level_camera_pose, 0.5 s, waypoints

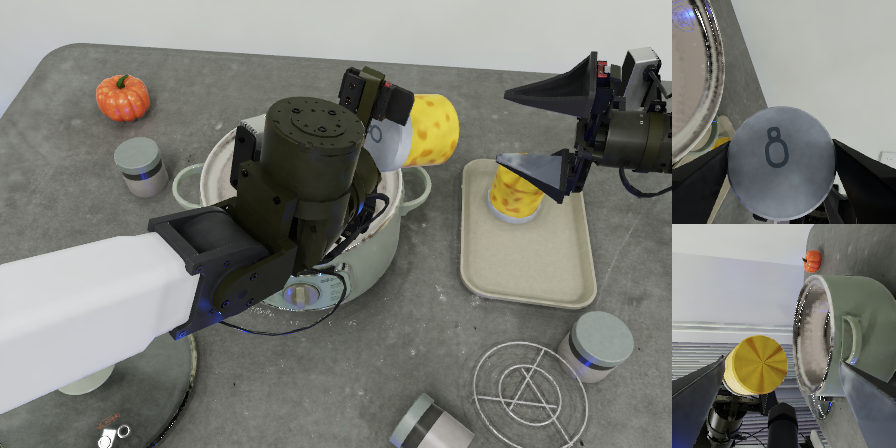R 181 385 408, -95 14 29, 15 99 2, 88. L 45 357 377, 41 30 86, 23 -95 22, 74. Camera 605, 0 80 60, 100 0 0
R545596352405514529515599502088 L511589344541530586523405522074

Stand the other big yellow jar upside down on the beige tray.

R543591349403498525498600500089 L516585343547515587508401513034
